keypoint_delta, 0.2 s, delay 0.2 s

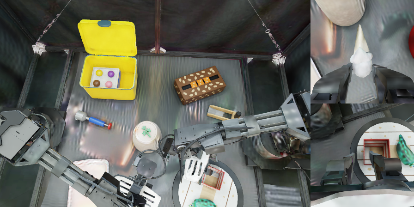R 181 688 66, 52 83 -21, -39 1 -92, 28. L -51 767 16, 12 93 35, 91 3 -40, 33. Camera 871, 0 93 37, 100 0 0

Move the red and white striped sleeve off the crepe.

R518518491496501496499500504 L498435519492501499510504487
